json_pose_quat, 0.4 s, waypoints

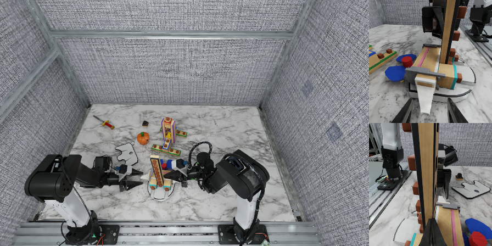R 208 14 100, -7 99 -11, 100 8 0, 0. L 220 139 47, 11 -97 -20, -99 -11 0, 44. Camera -128 -60 869, 64 -1 -77, 0 -100 1
{"right": {"position": [0.208, 0.014, 0.100], "rotation": [0.490, -0.506, -0.546, -0.455], "gripper": 0.000}, "left": {"position": [0.220, 0.139, 0.047], "rotation": [0.422, 0.576, -0.518, 0.471], "gripper": 0.044}}

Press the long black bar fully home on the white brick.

{"right": {"position": [0.207, 0.014, 0.100], "rotation": [0.492, -0.504, -0.548, -0.452], "gripper": 0.040}, "left": {"rotation": [0.422, 0.577, -0.518, 0.470], "gripper": 0.045}}
